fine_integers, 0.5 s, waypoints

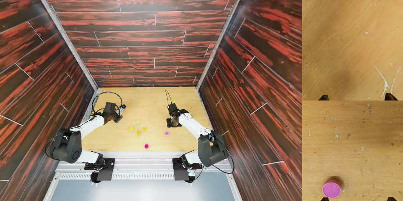R 259 -225 90, 19 0 -98, 9 -100 1, 56. L 358 219 92, 57 -12 -81, -63 -69 -34, 57. Camera -112 -56 884, 62 0 -79, 0 -100 0
25937,-22489,9049,31192,1431,3059,5637,35803,21888,9208,-26319,11658,-9046,5655

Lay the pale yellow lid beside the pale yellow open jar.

21483,-19627,6293,31309,1741,-104,5580,34403,16563,8858,-24670,17598,-5118,5622
